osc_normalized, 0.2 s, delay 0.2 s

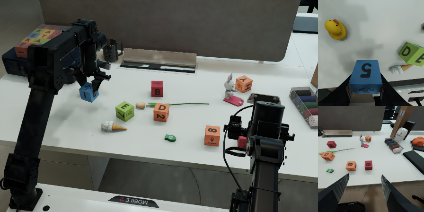R 213 -317 195, 88 -6 -47, -7 -100 -1, 75. L 439 259 94, -8 6 -99, -26 -97 -4, 43. Camera -461 -166 762, 78 14 -61, 17 -98 0

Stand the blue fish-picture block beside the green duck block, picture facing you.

[0.000, 0.000, 0.000, 0.000, 0.000, 0.000, -0.74, -0.117, -0.251, 0.072, 0.067, -0.439, -0.091, 0.35]
